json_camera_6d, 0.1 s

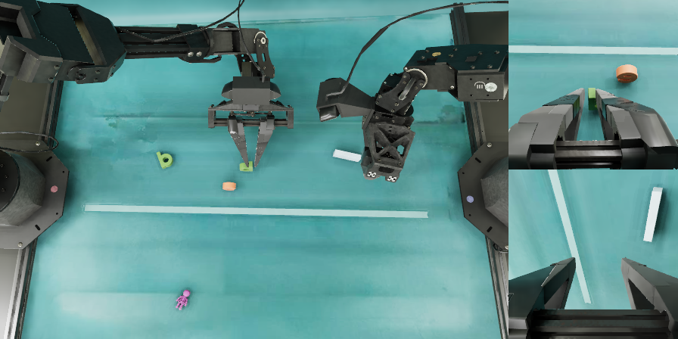R 200 -8 635, -8 58 81, 21 -78 58, 36. L -7 -20 678, -1 97 25, -100 -1 -1, 6. Camera 692, -1 -27 -96
{"right": {"position": [0.200, -0.008, 0.635], "rotation": [-0.975, -0.214, 0.062, 0.210, -0.784, 0.584], "gripper": 0.036}, "left": {"position": [-0.007, -0.020, 0.678], "rotation": [0.009, 0.247, -0.969, -1.000, -0.005, -0.011], "gripper": 0.006}}

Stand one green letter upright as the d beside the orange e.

{"right": {"position": [0.200, -0.008, 0.635], "rotation": [-0.975, -0.214, 0.063, 0.210, -0.784, 0.584], "gripper": 0.036}, "left": {"position": [-0.005, -0.021, 0.673], "rotation": [0.003, 0.252, -0.968, -1.000, 0.000, -0.003], "gripper": 0.000}}
